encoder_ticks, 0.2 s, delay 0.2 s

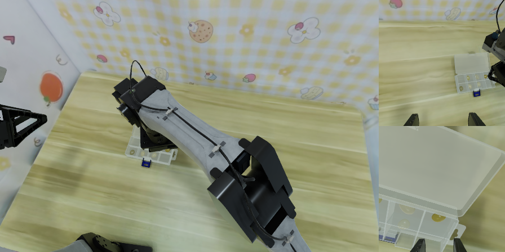R joints 51 139 125 -78 0 37, 291 131 48, -3 -2 -100, 24 -97 2, 28. L joints 52 85 85 -81 43 57, 260 371 252, 61 -33 -72, -25 -94 22, 49. Camera 101 11 615, 41 10 -91, 11 -99 -6
2631,3635,3472,1163,2047,2472,28,2636,3011,3018,1126,2542,2700,49

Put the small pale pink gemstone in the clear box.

2597,3493,3259,1244,2049,2433,28,2620,3027,3011,1128,2543,2691,48
